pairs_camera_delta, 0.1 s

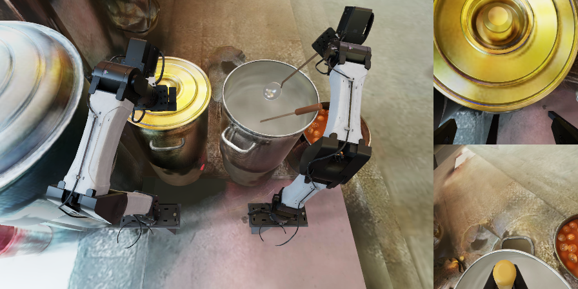R 351 -314 715, 22 -48 85, 76 63 17, 14. L -181 -123 671, -2 -1 100, 100 -2 2, 95. Camera 1050, 2 -46 -89

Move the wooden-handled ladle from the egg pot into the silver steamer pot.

R: position x=-41 y=-23 z=+44 rotation rx=+2.2 ry=+12.4 rz=-12.2 grip=-14 | L: position x=+0 y=+0 z=+0
